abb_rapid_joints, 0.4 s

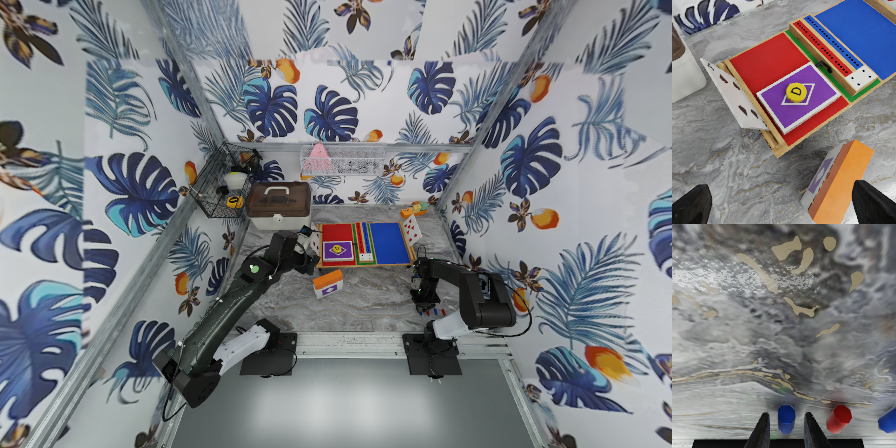R joints 1 88 37 -60 1 -1, 127 -306 17, -36 -3 -93, 4 -100 1, 22. L joints -30 55 62 -49 0 0, 247 161 270, 63 -37 -68, -50 -86 0, 89. Camera -122 62 899, 63 0 -78, 0 -100 1
T_ROB_R: MoveAbsJ [0.5,87.9,37.1,-59.5,1.2,-1.4], vmax, fine, tool0;
T_ROB_R: g_MoveTo 22.4;
T_ROB_L: MoveAbsJ [-29.9,55.4,61.7,-49.1,0.5,0.2], vmax, fine, tool0;
T_ROB_L: g_MoveTo 89.4;

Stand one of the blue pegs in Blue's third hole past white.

T_ROB_R: MoveAbsJ [0.5,88.5,37.1,-58.6,1.2,-1.4], vmax, fine, tool0;
T_ROB_R: g_MoveTo 22.0;
T_ROB_L: g_MoveTo 90.2;
